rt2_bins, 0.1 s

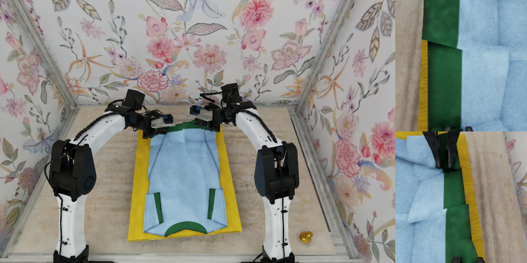R 500 -64 182, 31 74 -59, 91 -4 42, 12. L 495 69 133, 29 -64 -71, -94 -5 -34, 11. Camera -133 -64 877, 64 0 -77, 0 -100 0

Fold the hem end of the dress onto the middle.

0 125 128 132 128 124 128 232 126 128 128 129 127 128 234
